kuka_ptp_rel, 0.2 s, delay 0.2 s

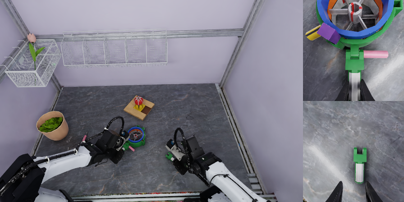R joints 25 54 27 -36 -11 -17, 187 -182 56, 32 37 -87, 70 -72 -5, 36. L joints -40 84 39 -16 -2 2, 254 96 32, 39 -30 -87, -65 -76 -3, 18. Camera -106 -60 888, 63 -1 -78, -2 -100 -1

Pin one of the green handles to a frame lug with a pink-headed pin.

R: PTP_REL {A1 -0.05, A2 0.20, A3 -0.02, A4 0.05, A5 0.06, A6 -0.26}
R: GRIP(37.3)
L: PTP_REL {A1 6.01, A2 6.03, A3 6.90, A4 -6.86, A5 6.02, A6 15.68}
L: GRIP(0.0)
